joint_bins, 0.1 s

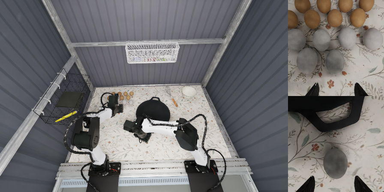R joints 67 123 98 -68 10 97, 182 51 63, 14 -11 -98, -50 -86 3, 55. L joints -8 98 55 -7 -3 -5, 429 255 82, 64 -3 -77, -3 -100 1, 50. Camera -132 45 890, 64 0 -77, -2 -100 -2

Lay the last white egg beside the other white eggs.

126 121 120 130 129 124 153 123 120 119 130 128 127 134
